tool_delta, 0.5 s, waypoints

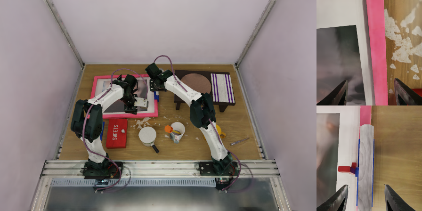R -3 845 633, -8 87 48, 100 6 6, 34. L -133 878 493, 21 98 4, -3 5 -100, 43. Camera 950, 0 86 51, 100 0 0

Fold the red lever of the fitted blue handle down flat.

R534581398501511502501 L547401479512546488461
